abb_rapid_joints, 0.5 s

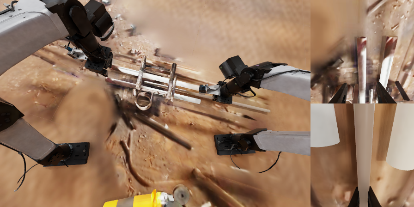R joints 17 91 47 -48 1 -57, 223 -337 20, -3 -2 -100, 96 -28 -2, 14. L joints -31 120 109 -80 0 -105, 342 193 124, -1 1 -100, 96 -29 -2, 46. Camera 76 8 554, 24 -5 -97, -5 -100 3
T_ROB_R: MoveAbsJ [16.6,90.5,46.5,-48.2,1.1,-57.4], vmax, fine, tool0;
T_ROB_R: g_MoveTo 13.9;
T_ROB_L: MoveAbsJ [-31.1,119.8,108.8,-80.0,0.0,-104.7], vmax, fine, tool0;
T_ROB_L: g_MoveTo 45.7;

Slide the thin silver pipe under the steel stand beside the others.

T_ROB_R: MoveAbsJ [17.8,92.1,47.0,-45.7,1.0,-54.9], vmax, fine, tool0;
T_ROB_R: g_MoveTo 54.1;
